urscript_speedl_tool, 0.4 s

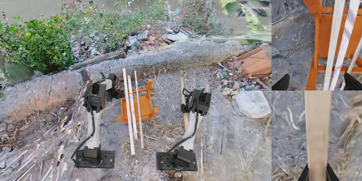R 376 1232 539, 2 99 17, 100 -1 -6, 25. L -165 1097 584, 19 98 3, 97 -19 15, 91. Camera 1330, -2 86 52, 100 2 0

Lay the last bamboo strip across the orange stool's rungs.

speedl(in_tool([0.112, -0.082, -0.127, -0.14, 0.05, -0.23]), a=5) # right
rq_move(255) # right
speedl(in_tool([-0.004, -0.135, -0.144, 0.01, 0.00, -0.01]), a=5) # left
rq_move(0) # left
